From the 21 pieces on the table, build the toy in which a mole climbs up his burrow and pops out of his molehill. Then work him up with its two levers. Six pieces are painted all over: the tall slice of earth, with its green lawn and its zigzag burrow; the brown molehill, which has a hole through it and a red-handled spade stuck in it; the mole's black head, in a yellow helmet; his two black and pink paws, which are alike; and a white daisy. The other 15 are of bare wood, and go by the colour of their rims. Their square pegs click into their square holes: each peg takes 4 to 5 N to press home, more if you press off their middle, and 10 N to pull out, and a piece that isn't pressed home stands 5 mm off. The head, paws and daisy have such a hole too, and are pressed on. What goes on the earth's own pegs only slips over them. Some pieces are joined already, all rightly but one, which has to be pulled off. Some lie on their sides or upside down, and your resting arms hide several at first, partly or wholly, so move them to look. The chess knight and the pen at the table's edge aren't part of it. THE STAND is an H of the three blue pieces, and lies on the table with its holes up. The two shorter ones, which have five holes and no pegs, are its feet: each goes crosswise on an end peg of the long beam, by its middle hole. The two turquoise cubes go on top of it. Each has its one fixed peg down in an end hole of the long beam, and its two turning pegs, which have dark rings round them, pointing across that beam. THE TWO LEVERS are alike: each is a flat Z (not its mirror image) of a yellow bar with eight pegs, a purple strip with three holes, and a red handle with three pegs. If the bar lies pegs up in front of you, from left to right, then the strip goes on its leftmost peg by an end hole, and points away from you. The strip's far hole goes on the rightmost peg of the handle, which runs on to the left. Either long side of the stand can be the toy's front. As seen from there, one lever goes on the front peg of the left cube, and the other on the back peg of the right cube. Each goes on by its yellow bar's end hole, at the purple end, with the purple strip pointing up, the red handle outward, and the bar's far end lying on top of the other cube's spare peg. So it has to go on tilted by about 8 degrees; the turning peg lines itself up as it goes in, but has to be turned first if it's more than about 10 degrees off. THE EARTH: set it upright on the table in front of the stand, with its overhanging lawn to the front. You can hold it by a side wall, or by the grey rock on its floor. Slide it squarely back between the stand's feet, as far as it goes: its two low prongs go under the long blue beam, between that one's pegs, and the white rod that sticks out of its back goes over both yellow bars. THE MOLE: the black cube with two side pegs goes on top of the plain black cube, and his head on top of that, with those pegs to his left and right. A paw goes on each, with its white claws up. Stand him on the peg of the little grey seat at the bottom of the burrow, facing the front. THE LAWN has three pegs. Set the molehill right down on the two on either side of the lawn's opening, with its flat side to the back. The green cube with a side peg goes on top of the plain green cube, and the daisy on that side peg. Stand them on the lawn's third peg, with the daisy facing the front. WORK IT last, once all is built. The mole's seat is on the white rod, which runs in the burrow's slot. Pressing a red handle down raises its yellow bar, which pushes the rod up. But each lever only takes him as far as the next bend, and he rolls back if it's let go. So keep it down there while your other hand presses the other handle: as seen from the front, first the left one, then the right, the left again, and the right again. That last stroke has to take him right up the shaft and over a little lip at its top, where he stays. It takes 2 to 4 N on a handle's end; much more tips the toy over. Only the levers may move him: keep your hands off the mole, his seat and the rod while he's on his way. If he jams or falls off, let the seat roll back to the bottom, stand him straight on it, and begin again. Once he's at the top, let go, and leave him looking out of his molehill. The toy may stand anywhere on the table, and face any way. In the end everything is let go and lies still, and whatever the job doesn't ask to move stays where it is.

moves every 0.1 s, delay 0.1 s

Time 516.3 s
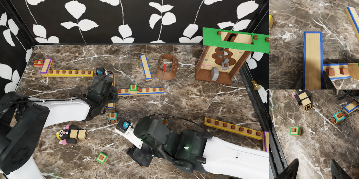C558 R494652285443579524549509587057 L471672351514569571598479501031

L500509500
L499508498
L498508496
L498508495497500501490
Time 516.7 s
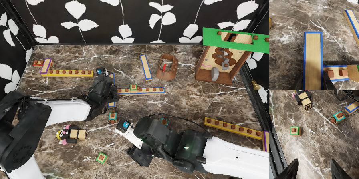C558 R494652285443579524549509587057 L472672352514567573598478501031

L498508495497500501490
L497508496497500501490
L497508495497500501490
L498508495497500501490
L497508495497500501490
L498508496497500502490
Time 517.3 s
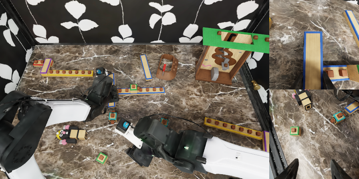C558 R494652285443579524549509587057 L472672352515567573597477501031

L498508496497500502490
L498508496497500502490
L498508496497500502490
L498508495496500502490
L498508495497500502490
L497508496497500502490
L498512494494501503490
L498516493492501504490
L501516497494498503490
L503516499495496501490
L503516498496496501490
L501517497496504502490
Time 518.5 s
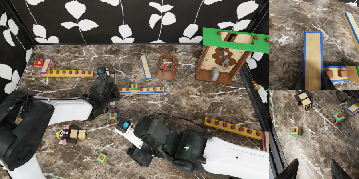C558 R494652285443579524549509587057 L473672354514566574597476503031

L500517498496512502490
L499518496495505502490
L500518493494497502490
L498519492494500503490
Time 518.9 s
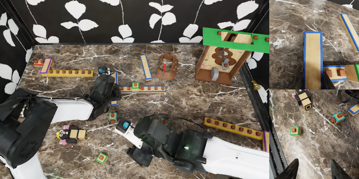C558 R494652285443579524549509587057 L475672355517564575597475499031

L495520492493506504490
L495518493494505503490
L498516493494503502490
L497516493494501502490
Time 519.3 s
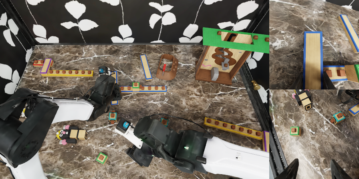C558 R494652285443579524549509587057 L475672356517563576597475499031

L497516493494501502490
L497516493494501503490
L496516493494501503490
L496516493494501503490
L495516493494501503490
L495516493494501503490
L495516493494501503490
L495516493494501503490
L495516493494501503490
L496516493494501503490
L497516492494501503490
L497515492494501503490
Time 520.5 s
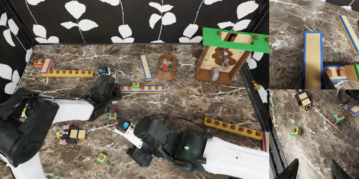C558 R494652285443579524549509587057 L475672356517562576597474499031

L497517493490502505490
L498518495487503507490
L501517499489500505490
L502518500492497503490
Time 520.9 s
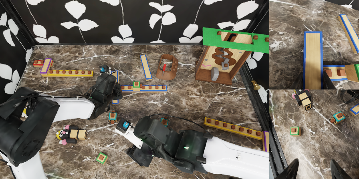C558 R494652285443579524549509587057 L476672357517564575597476499031

L500518497495496502490
L498519497496503502490
L498519497497511502490
L498520496496504502490
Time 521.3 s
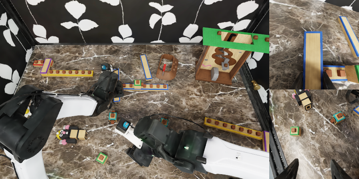C558 R494652285443579524549509587057 L477672359517563576597475499031

L499520493494496501490
L497521491493499503490
L494521491493504504490
L496519492494504504490
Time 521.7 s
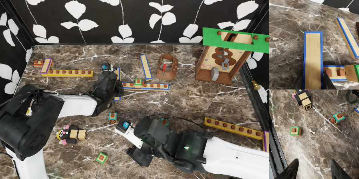C558 R494652285443579524549509587057 L478672361519561577596474497031

L498517492494502503490
L497517492494500503490
L497517492494500503490
L497517492494500503490
L496517492494500503490
L496517493494500503490
L496517493494500503490
L496517492494500503490
L496517492494500503490
L496517493494500503490
L496517493494500503490
L496517493494500503490
L496517492494500503490
L496517492494500503490
L497519494490502505490
L499520496486505508490
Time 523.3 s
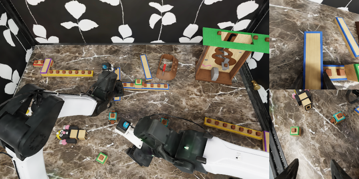C558 R494652285443579524549509587057 L478672361520561576596474495031

L503520500489502506490
L505521500492499503490
L503522498495497502490
L501522499496504502490
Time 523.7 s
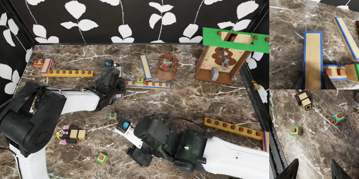C558 R494652285443579524549509587057 L480672364520563575597475495031

L500522498497511502490
L500522496496511503490
L501524493494503502490
L499525491493493502490
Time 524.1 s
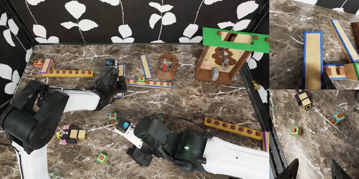C558 R494652285443579524549509587057 L482672366525560576596474489031

L497525490493497503490
L494524490493503505490
L495522491493503504490
L497520492494501503490
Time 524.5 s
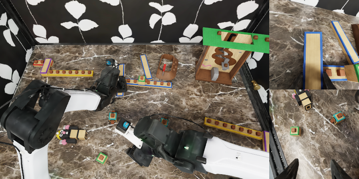C558 R494652285443579524549509587057 L482672367524559577596473491031

L498520491494500503490
L498520491494500503490
L496521492494500503490
L495520492494500503490
L495520492494500503490
L496520492494500503490
L496521492494500503490
L496520492494500503490
L496520492494500503490
L496520492494500503490
L496520492494500503490
L495520492494500503490
L495520492494500503490
L500500500500500500490
hold
hold
hold
hold
hold
L500500500
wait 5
L500494500
L500488500
L498484502495503504490
L496481503491505508490
L497476502492505507490
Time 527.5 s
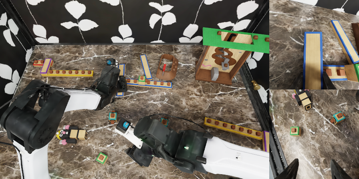C558 R494652285443579524549509587057 L482672367524562575596475490031

L497470500496504504490
L498469501
L498468503
L500471507505501498490
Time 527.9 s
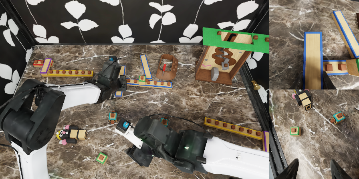C558 R494652285443579524549509587057 L482672365522571567597480488031

L500473509506500497490
L501473510506500497490
L501476510507500497490
L501479510507500497490
L501480510507500497490
L501482510507500497490
L501485510507500497490
L501484510507500497490
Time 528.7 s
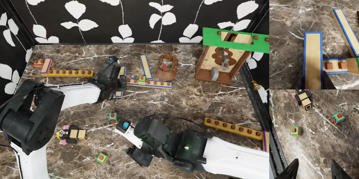C558 R494652285443579524549509587057 L482672364522571566597480488031

L500484510506500498490
L500484510506500498490
L500484510506500498490
L500485510506500498490
L500484510506500498490
L500484510506499498490
L500484510506499498490
L500484510506499498490
L500484510506499497490
L500484510506500497490
L500485510506500497490
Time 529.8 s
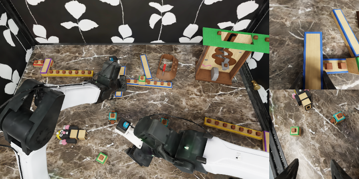C558 R494652285443579524549509587057 L482672364523571567597480488031

L501485509506499498490
L501485509506499498490
L501485509506499498490
L501485509506499498490
L501485509506499498490
L501485509506499498490
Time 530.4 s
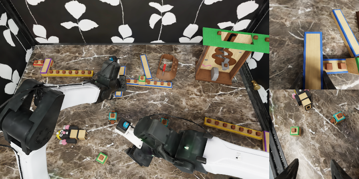C558 R494652285443579524549509587057 L482672365524571567597480487031

L500486508505499498490
L500488507504499499490
L499490505503499499490
L499490504503499500490
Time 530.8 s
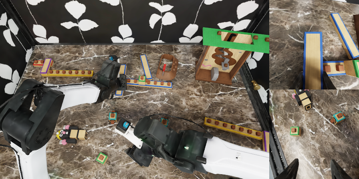C558 R494652285443579524549509587057 L482671366524569568597479487031

L499490504503499500490
L499491504
L499491504
L499491504
L498491504
L498491504
L499491504
L499492503
L499491504
L499492504
L499492503
L499492503
L499494503
L500498501501500500490
L500500500500500500490
hold
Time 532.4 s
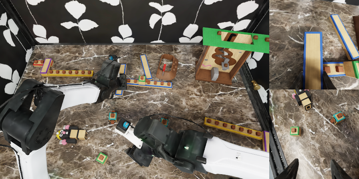C558 R494652285443579524549509587057 L483670366524568569597479487031

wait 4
L498497502501500500490
L497494504502499500490
L497493505
L496492505
L497492505
L498492504
L499492504
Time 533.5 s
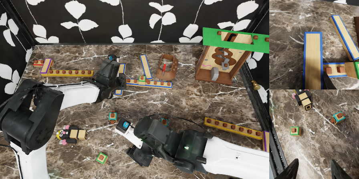C558 R494652285443579524549509587057 L482670366524568569597479487031

L500492504
L499492504
L499492504
L500492504
L499492504
L500492504
L499492504
L499492504
L499492504
L500492504
L500492504
L500492503
L500492503
L500492503
L500492503
L500492503
L500492503
L500492503
L500492503
L500493503
L500495501
L500496500
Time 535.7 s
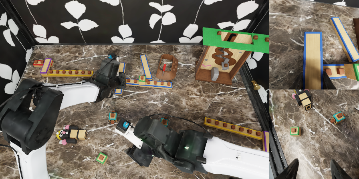C558 R494652285443579524549509587057 L482669367524567570597479487031

L500497500
L500497500
L500497500
L500497500
L500498499
L500498499
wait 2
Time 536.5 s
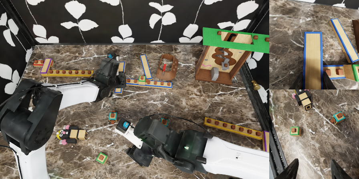C558 R494652285443579524549509587057 L482668368524567570597479487031

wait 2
L500506499
L500510499501500500490
L500510499
L500514499
L499519497
L499521496
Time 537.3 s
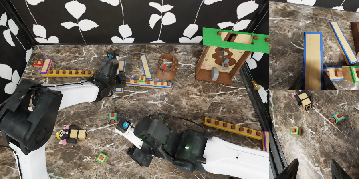C558 R494652285443579524549509587057 L482667369524565572597478487031

L499524495
L499527495
L499531495497500501490
L498532494496500502490
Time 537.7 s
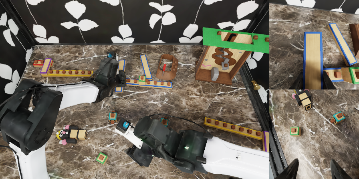C558 R494652285443579524549509587057 L482667369525563573597478487031

L498530494496500502490
L498525494496500502490
L498523494496500501490
L498523494496500501490
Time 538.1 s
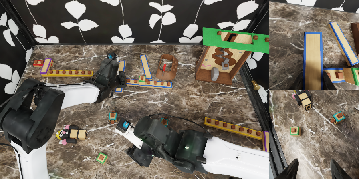C558 R494652285443579524549509587057 L482668369525564573597478487031

L498523494496500501490
L498523494496500501490
L498523494496500501490
L498522494496500501490
L499516495
L500508497
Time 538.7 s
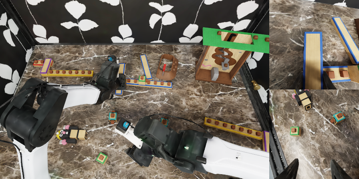C558 R494652285443579524549509587057 L482672368524565572597478487031

L500508497
L499508497
L500508497
L499508497
L499508497
L499509497
L499508497
L500508497
L500508497
L499514495496501502490
L498519492493501503490
L498520492493501503490
L502519495494498502490
L505520497495496501490
L505520497496496500490
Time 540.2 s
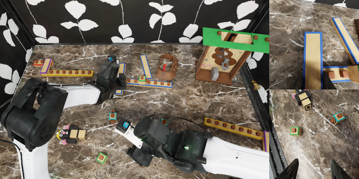C558 R494652285443579524549509587057 L482672369524565572597478488031

L504520496496503501490
L505520495496512502490
L505521493495506502490
L507521491494497501490
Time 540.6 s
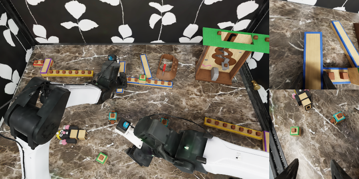C558 R494652285443579524549509587057 L483672371525562574596477487031

L505522490494500502490
L502523490493506503490
L503521491494506503490
L505518491495504502490
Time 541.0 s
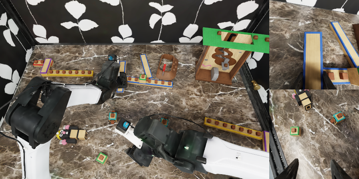C558 R494652285443579524549509587057 L483672371525561575596476487031

L505518491494502502490
L505519490494502502490
L504519491494502502490
L504519491494502501490
L503519491494502501490
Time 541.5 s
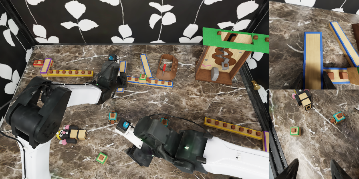C558 R494652285443579524549509587057 L483672372526561575596477486031

L504519490494502502490
L504519490494502502490
L504519490493503502490
L503519491493502502490
L503519490493502502490
L504519490494502502490
L503519490493502502490
L503519490493502502490
L500500500500500500490
hold
hold
L502501499
L501501499
L500500500
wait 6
L500509497495502502490
L500517495490504505490
L499521493488506506490
L503522496490502504490
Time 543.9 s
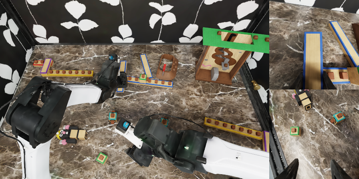C558 R494652285443579524549509587057 L483672372526562574596477485031

L505522496493499502490
L506522496495497501490
L506522495496505501490
L506522495497512502490
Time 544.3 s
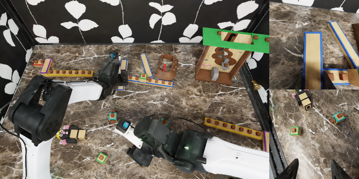C558 R494652285443579524549509587057 L484672374527562573596477485031

L506523494495505502490
L506524491494496501490
L504524490493499502490
L501524490493505503490
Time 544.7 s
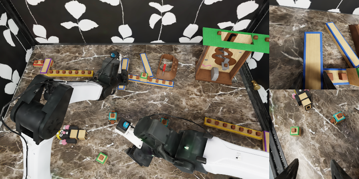C558 R494652285443579524549509587057 L485672375530560574595476481031

L502522491494505503490
L504520492495502502490
L503519491494501502490
L503519491494501502490
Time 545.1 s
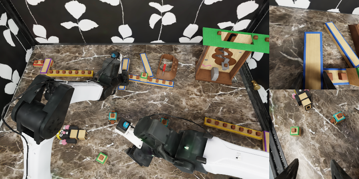C558 R494652285443579524549509587057 L486672375530560574595477480031

L502519492494501502490
L502519492494501502490
L502519492494501502490
L502519492494501502490
L503519492494501502490
L501518492494501502490
L500518492494500502490
L499518492494500502490
L499518492494500502490
L499518492494500502490
L499518491494500502490
L504514496490503507490
L508510502486506512490
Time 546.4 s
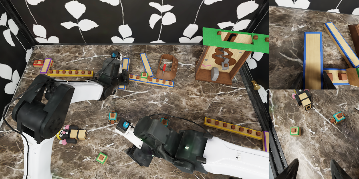C558 R494652285443579524549509587057 L486672376530560574595477480031

L505514498482506517490
L500518490481504520490
L495521482481503521490
L493523480482502521490
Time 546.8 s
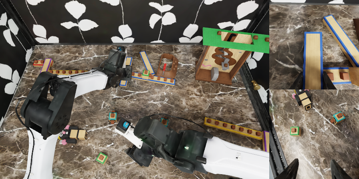C558 R494652285443579524549509587057 L488673380525571565597485479031

L492523480483501519490
L491524479485501517490
L487536472484501514490
L483547466483501512490
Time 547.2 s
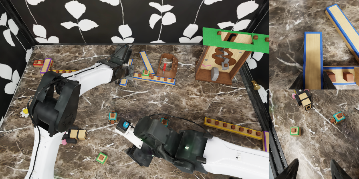C558 R494652285443579524549509587057 L489674379516579559598496479031

L482550464482501511490
L482551463480501514490
L482553462478501517490
L481554461480501512490
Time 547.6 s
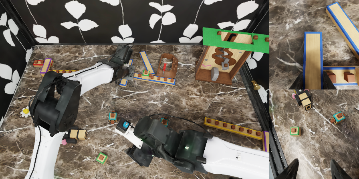C558 R494652285443579524549509587057 L488675379514580558598498479031

L480553460484501505490
L480553460484501505490
L484551461481501508490
L487539468482501508490
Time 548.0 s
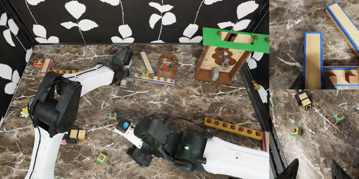C558 R494652285443579524549509587057 L488675379514578561598499479031

L491526476486501506490
L494513483491501504490
L497500490495500502490
L497501490495500502490
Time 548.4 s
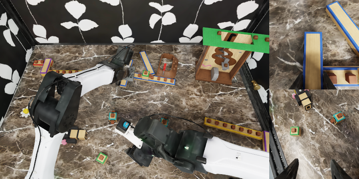C558 R494652285443579524549509587057 L488675379514579560598499479031

L497501491496500502490
L497501492496500501490
L497501492496500501490
L497501492496500501490
L498501491496500501490
L498501492496500501490
L497501492496500501490
L497502492496500501490
L498501492496500501490
L498501492496500501490
L498501492496500501490
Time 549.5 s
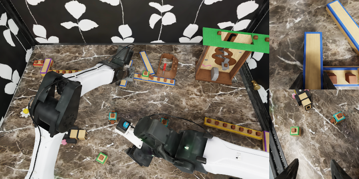C558 R494652285443579524549509587057 L488675378513579559598500479031

L498501492497500501490
L498501492497500501490
L498497485497500501490
L497492478497500501490
L496477471496501501490
L497462466496502502490
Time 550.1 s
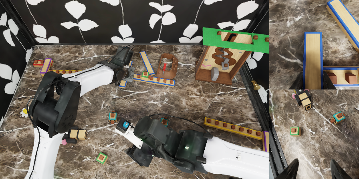C558 R494652285443579524549509587057 L487675376513580558598500479031

L501445473496509503490
L506429484498516503490
L510422495500522502490
L511429504505518499490
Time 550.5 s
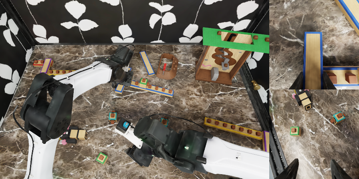C558 R494652285443579524549509587057 L486670366511588546595504470031

L511432501505520498490
L509443496503522499490
L511443496502525499490
L513449496503527498490
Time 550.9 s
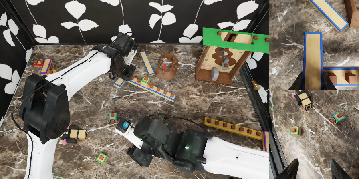C558 R494652285443579524549509587057 L489658365517590539588504452031

L514461493502528498490
L514478488500529499490
L516487486499530499490
L517493486500530497490
